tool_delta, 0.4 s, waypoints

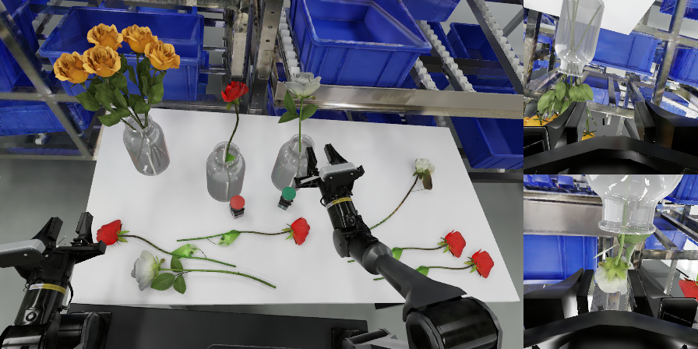R 216 606 396, -22 4 98, -97 7 -22, 33. L -299 635 208, -8 24 97, -97 22 -13, 48. Camera 845, 11 88 47, 99 -13 0

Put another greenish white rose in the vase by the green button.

R529360563531539515501 L500500500500500500501
